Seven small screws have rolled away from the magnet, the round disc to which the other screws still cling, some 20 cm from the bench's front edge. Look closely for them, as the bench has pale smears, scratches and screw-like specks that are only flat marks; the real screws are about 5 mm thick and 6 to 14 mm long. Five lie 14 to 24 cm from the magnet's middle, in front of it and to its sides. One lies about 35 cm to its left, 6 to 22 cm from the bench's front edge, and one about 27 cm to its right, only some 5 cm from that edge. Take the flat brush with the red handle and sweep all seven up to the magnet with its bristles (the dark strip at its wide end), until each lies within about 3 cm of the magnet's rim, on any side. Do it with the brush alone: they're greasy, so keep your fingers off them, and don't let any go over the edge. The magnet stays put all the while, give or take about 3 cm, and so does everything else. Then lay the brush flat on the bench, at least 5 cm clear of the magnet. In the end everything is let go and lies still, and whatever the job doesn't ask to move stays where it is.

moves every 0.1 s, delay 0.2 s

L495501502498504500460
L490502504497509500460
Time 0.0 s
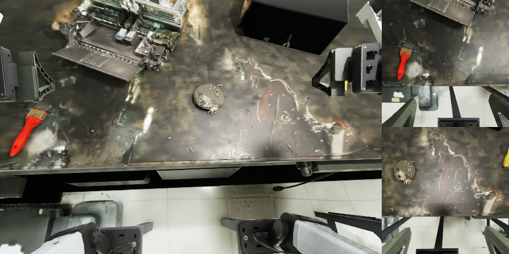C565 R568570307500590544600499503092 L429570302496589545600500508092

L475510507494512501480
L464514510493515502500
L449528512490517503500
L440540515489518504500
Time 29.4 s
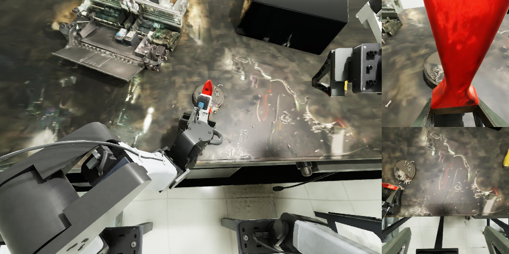C565 R568570307500590544600499503092 L513630325530537588595499469047

L494468509502494498490
L498456491503488494490
L506447478506483490490
L521458457507479488490
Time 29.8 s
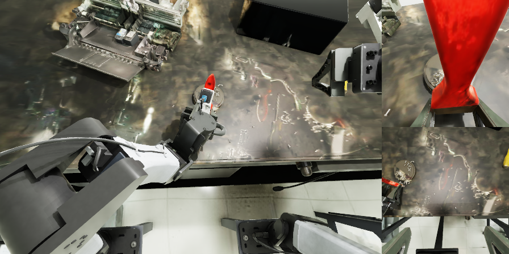C565 R568570307500590544600499503092 L513629327527541587595501470047

L529475443507478488490
L531495438505480492490
L532504441505483493490
L524514462505488495490
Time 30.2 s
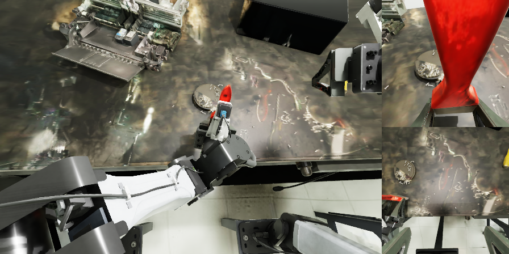C565 R568570307500590544600499503092 L525622307519540590598500479047

L516519480504493495490
L502520503503495499490
L496519516502496502490
L496509525502494501490
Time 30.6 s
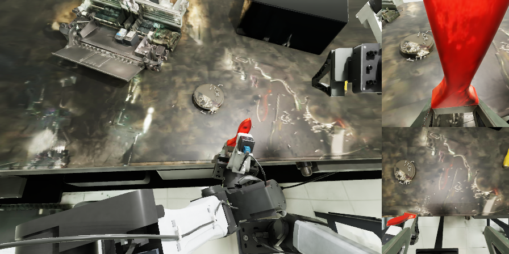C565 R568570307500590544600499503092 L533629296516539590598499482047

L495504532502492500490
L492503533502485498490
L490502530503479497490
L490502527503477496490
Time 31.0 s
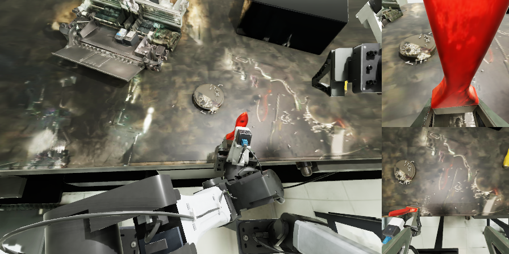C565 R568570307500590544600499503092 L533630304511537592599498490047

L490501526504476495490
L489502526504477495490
L489502526504478495490
L489502528504479495490
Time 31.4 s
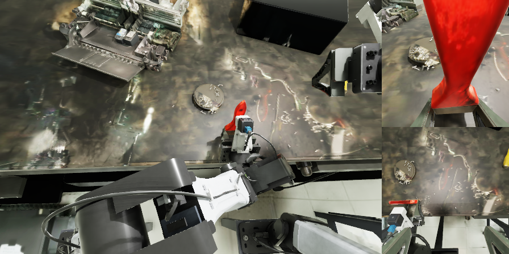C565 R568570307500590544600499503092 L533630311491538592600500509047

L489502530505480496490
L487503534504482498490
L485504537503484500490
L485504535502489501490
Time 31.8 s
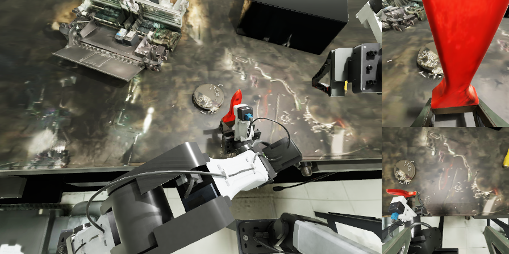C565 R568570307500590544600499503092 L531630318477538589597500525047

L487505532502494501490
L490495522501497501490
L493484514
L498472506499502504490
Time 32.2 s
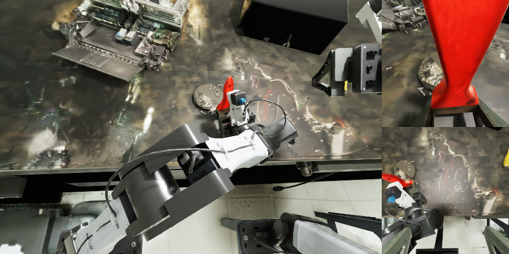C565 R568570307500590544600499503092 L527630329468538587593498536047

L502461502499504505490
L511462495499513506490
L520466489500522506490
L529480480500535508490
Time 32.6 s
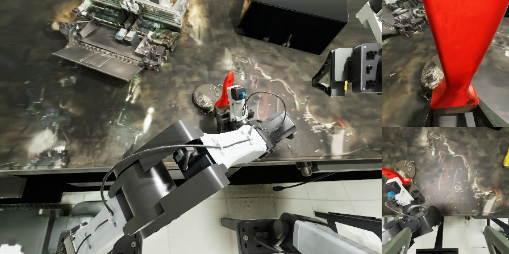C565 R568570307500590544600499503092 L528626330470540587595504531047

L537496471499545513490
L548502461501558513490
L556502455504566511490
L556497453506571507490
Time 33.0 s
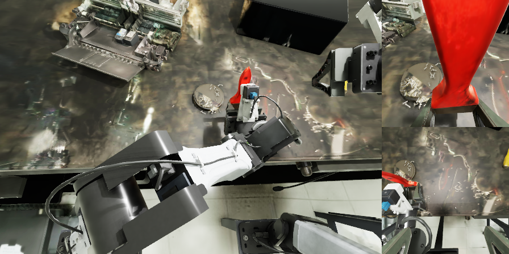C565 R568570307500590544600499503092 L538621325502535593600496499047

L554494452508572503490
L553494453508572499490
L551494456508570496490
L546497454506570495490
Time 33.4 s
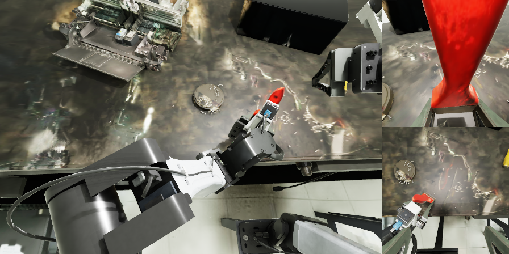C565 R568570307500590544600499503092 L554621313561531574577499437047

L543505450504570496490
L539501454504568494490
L536494459504566492490
L532491467504559490490
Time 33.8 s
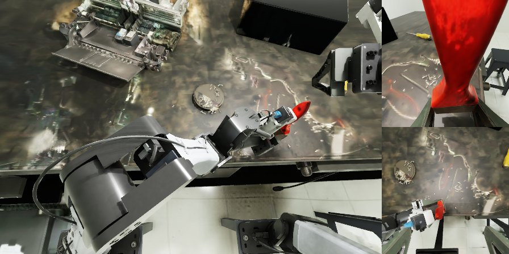C565 R568570307500590544600499503092 L568621304594526522524498403047

L528491473504553489490
L524493476503544491490
L522495479502537491490
L518495483502526492490
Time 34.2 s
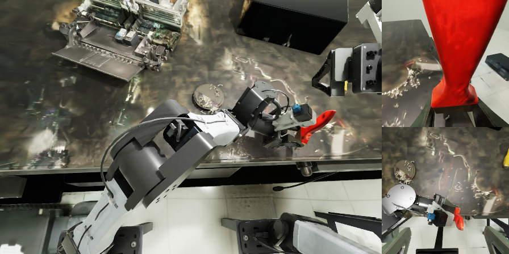C565 R568570307500590544600499503092 L581621298593521469469496405047

L514497487501518494490
L508500488501512496490
L505500490501508496490
L501505495500503499490
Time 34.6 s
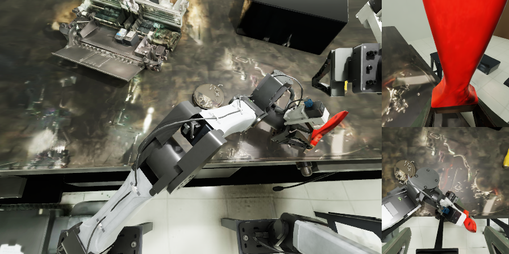C565 R568570307500590544600499503092 L586620296583517448447497415047

L500509501498500502490
L500510501
L500509501
L500509501
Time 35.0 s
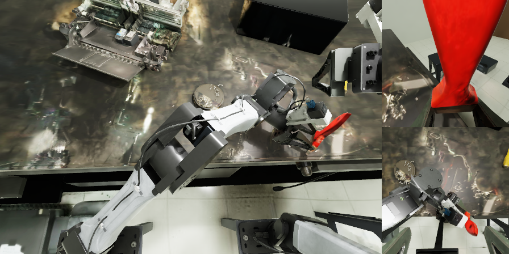C565 R568570307500590544600499503092 L587619295582517445445498417047

L500509501
L500509501
L500508501
L500508501
L500507500
L501506500
